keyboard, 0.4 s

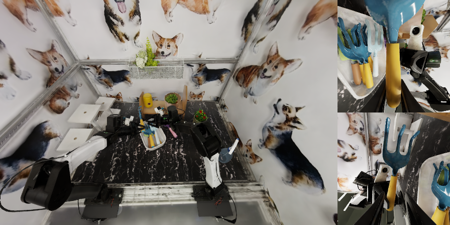R -136 618 438, -99 12 -2, 12 98 13, 42. L -167 618 385, 79 44 42, 42 -90 15, 24. Camera 790, 0 76 65, 100 0 0

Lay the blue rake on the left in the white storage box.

R> d59 f12 s5 i7 q2 l15 x1 L> d27 f9 s9 k6 j15 x24
